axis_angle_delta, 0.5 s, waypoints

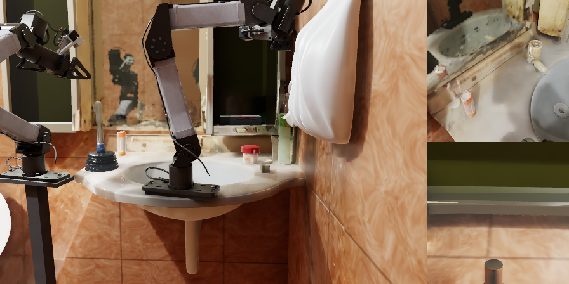R 267 -450 417, 99 13 -9, 9 3 100, 20. L 166 157 303, 77 -48 -43, -53 -85 -1, 59. Camera -885 -560 331, 95 26 -20, 26 -96 0

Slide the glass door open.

right position: -0.2 -0.1 -0.2; rotation: 0.97 0.24 -0.09 1.3; gripper: 5.0
left position: 0.0 0.0 0.1; rotation: -0.59 -0.05 -0.80 0.4; gripper: 6.0
